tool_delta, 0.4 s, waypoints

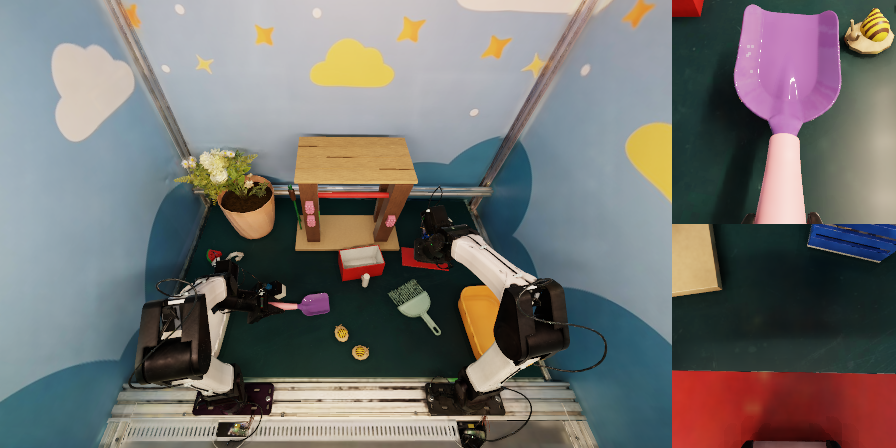R 311 754 493, 8 92 39, 99 -2 -14, 34. L -152 812 338, 78 61 11, 15 -1 -99, 22. Camera 884, 2 77 64, 100 -2 0

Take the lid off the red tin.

R525628576508515490483 L499500500500500500482
